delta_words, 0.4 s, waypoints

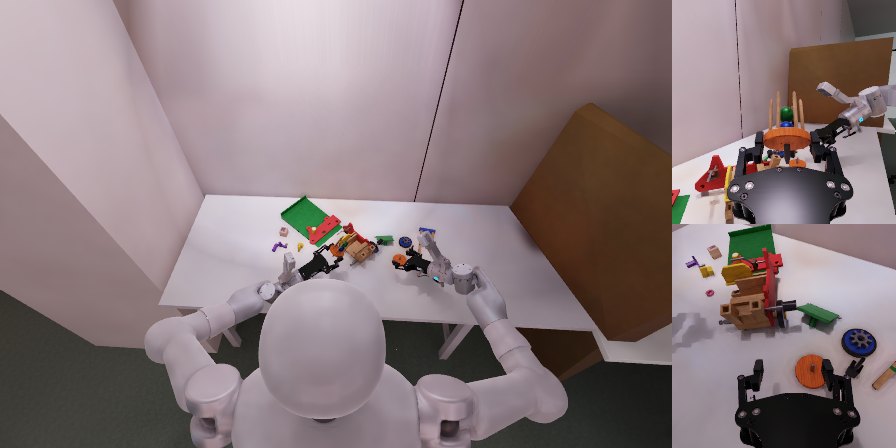R 236 1033 673, -60 48 64, 76 11 64, 69. L -16 930 628, 83 -34 44, 46 -1 -89, 53. Camera 1109, -1 78 63, 100 1 0

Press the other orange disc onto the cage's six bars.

R right 31 down 32 away 1 tipaway 3 tipright 5 L right 0 close 12
